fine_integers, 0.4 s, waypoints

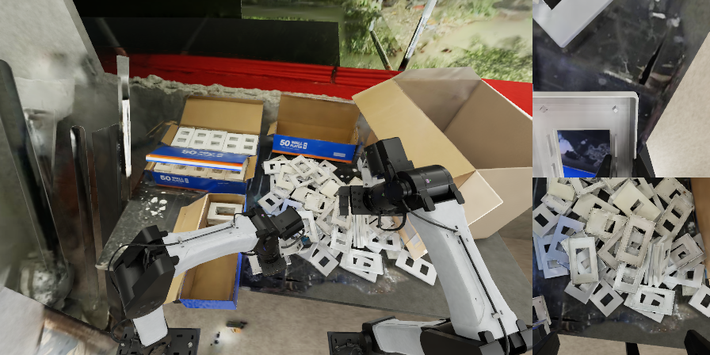R 272 -230 301, 46 0 -89, 2 -100 1, 95. L 195 -22 91, 5 -17 -98, -95 -30 1, 16. Camera -104 18 841, 65 -1 -76, 2 -100 3
27154,-22996,30101,30516,267,7385,9460,19527,-2167,9110,24406,-17817,2128,1565

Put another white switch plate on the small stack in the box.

28243,-21359,27262,30572,415,7585,8357,22667,1283,14760,23753,-18890,2059,0
